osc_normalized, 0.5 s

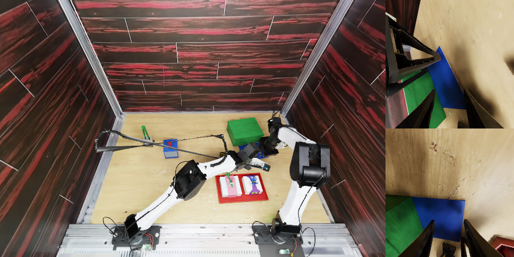R 400 -338 36, 16 3 -99, -97 -17 -17, 54. L 367 -268 32, 49 -55 -67, -61 33 -72, 55. Camera -123 50 883, 64 1 -77, 0 -100 -1

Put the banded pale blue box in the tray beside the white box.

[0.009, 0.001, 0.037, -0.002, -0.002, 0.000, -0.17, 0.084, -0.044, -0.006, 0.001, 0.003, -0.004, -0.18]
